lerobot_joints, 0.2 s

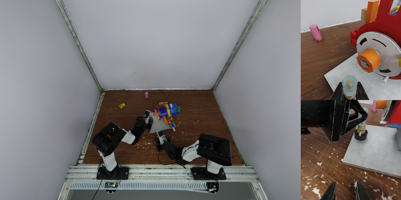R joints 69 101 25 49 34 19, 222 14 54, 78 48 -40, 50 -86 -5, 32. L joints -36 102 31 52 -10 -2, 371 71 86, 85 -42 -33, -45 -89 -2, 21. Camera -130 49 910, 64 2 -77, 0 -100 -2
{"right_j1.pos": 68.5, "right_j2.pos": 101.0, "right_j3.pos": 24.7, "right_j4.pos": 48.7, "right_j5.pos": 34.3, "right_j6.pos": 19.0, "right_grip.pos": 34, "left_j1.pos": -35.8, "left_j2.pos": 102.3, "left_j3.pos": 30.8, "left_j4.pos": 52.0, "left_j5.pos": -9.5, "left_j6.pos": -2.3, "left_grip.pos": 22}

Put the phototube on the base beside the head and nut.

{"right_j1.pos": 68.5, "right_j2.pos": 101.0, "right_j3.pos": 24.7, "right_j4.pos": 48.7, "right_j5.pos": 34.3, "right_j6.pos": 19.0, "right_grip.pos": 33, "left_j1.pos": -33.0, "left_j2.pos": 103.5, "left_j3.pos": 30.6, "left_j4.pos": 53.0, "left_j5.pos": -3.5, "left_j6.pos": -0.5, "left_grip.pos": 8}
